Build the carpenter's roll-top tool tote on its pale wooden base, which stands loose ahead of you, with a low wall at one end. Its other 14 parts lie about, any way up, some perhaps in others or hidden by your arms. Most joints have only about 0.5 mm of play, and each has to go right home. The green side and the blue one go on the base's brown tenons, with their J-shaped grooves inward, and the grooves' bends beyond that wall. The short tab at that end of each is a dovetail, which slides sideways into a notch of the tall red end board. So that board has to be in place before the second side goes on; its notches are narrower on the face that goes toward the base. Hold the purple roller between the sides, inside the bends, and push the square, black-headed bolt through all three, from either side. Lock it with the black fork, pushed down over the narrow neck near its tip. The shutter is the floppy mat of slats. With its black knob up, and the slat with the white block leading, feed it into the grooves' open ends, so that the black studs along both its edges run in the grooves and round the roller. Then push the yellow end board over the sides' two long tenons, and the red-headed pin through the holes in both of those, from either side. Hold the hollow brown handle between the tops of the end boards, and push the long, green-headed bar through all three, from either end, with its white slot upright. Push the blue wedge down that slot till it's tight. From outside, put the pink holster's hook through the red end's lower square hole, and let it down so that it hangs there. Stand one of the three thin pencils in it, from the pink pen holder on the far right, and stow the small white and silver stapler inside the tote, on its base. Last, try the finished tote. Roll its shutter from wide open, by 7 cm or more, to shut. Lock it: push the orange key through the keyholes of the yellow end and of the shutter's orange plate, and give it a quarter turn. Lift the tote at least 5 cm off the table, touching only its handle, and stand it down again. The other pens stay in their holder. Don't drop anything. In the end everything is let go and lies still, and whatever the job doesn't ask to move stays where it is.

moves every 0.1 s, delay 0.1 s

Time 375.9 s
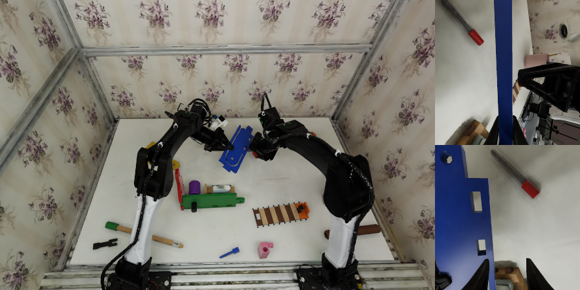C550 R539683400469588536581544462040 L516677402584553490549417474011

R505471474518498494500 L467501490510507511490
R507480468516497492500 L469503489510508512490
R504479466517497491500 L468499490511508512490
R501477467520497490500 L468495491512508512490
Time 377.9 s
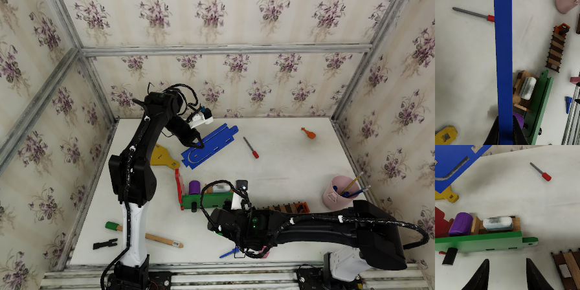C550 R515682347490555583599514502040 L488665394558582500543470415011

R465500491515503498500 L488522492505512513490
R465503491515502497500 L491521493505512513490
R465505492514502496500 L493521494505512512490
R466507493514502496500 L494523493504512512490
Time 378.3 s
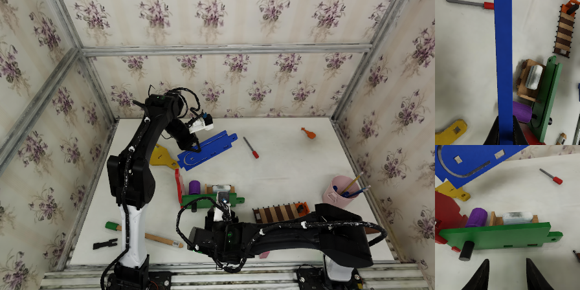C550 R501687343492545589599509504040 L486668391550587500535480408011

R465508495513502496500 L494524493504511512490
R471506496512501496500 L494522494503510511490
R474507498511501495500 L495524495503510511490
R476507499511501495500 L496526495504511512490
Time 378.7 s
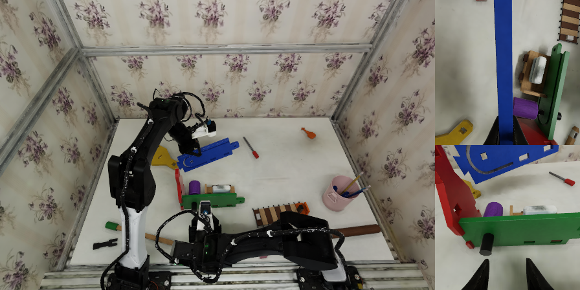C550 R490693341493537593600505505040 L486672390544590501526487404011

R478505501510501496500 L497530494504512512490
R484505501509500496500 L498532493504512513490
R489502502508500496500 L499533495504512513490
R490500503508500496500 L499535496504512513490
